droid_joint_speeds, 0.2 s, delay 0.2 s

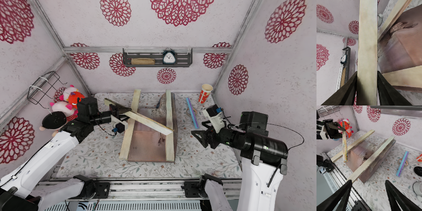R joints -22 53 80 -87 -49 -41, 186 -238 348, 60 58 -56, 62 -77 -13, 74. L joints -18 70 57 -11 41 93, 307 87 300, 45 -84 -31, -35 16 -92, 38. Camera -59 -61 796, 64 -1 -77, -1 -100 0

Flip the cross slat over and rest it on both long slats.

[0.79, 0.73, 0.51, 0.04, -0.31, 0.95, 0.20, -0.08, -0.17, -0.56, 1.40, 0.16, -0.19, 0.71]
